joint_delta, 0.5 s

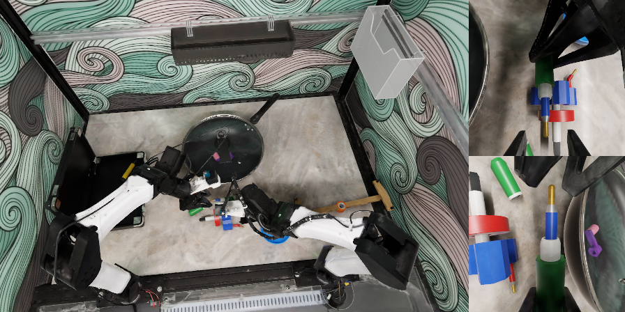R joints 52 76 33 0 9 -46, 237 -45 103, 58 47 -66, 78 -11 61, 20. L joints -31 89 61 -40 36 45, 235 46 131, -6 -65 -76, -99 -6 13, 34. Camera -116 -31 968, 52 -2 -86, -9 -100 -3

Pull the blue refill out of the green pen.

R500500500500500500480 L501493508499504499499
